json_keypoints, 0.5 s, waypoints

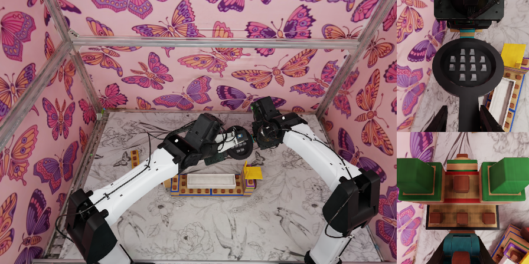R 430 -175 203, 55 -11 -83, -81 -31 -49, 31. L 338 -12 267, 58 -49 -65, -81 -31 -50, 40. Camera -116 71 879, 64 -1 -77, 0 -100 1
{"right": {"points": [363.9, -162.0, 302.5, 450.4, -167.5, 215.6, 408.8, -183.4, 190.3]}, "left": {"points": [268.3, 46.6, 345.4, 314.1, -21.0, 252.5, 362.7, -2.5, 282.4]}}

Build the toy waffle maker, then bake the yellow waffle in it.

{"right": {"points": [365.3, -160.9, 302.1, 445.2, -166.5, 211.0, 415.7, -177.8, 193.0]}, "left": {"points": [248.7, 71.1, 415.1, 292.2, 6.8, 318.6, 342.1, 26.8, 346.9]}}
